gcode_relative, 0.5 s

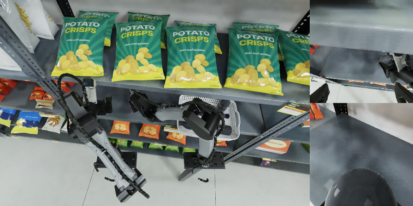R 320 145 119, 74 41 -53, 50 -87 3, 57. L 191 271 322, 84 -2 -55, -1 -100 2, 93. Camera -182 32 928, 50 0 -86, 1 -100 0

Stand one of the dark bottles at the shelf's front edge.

T1 G91 G1 X18.0 Y52.0 Z-14.9 A-0.2 B1.0 C5.9 S38.7
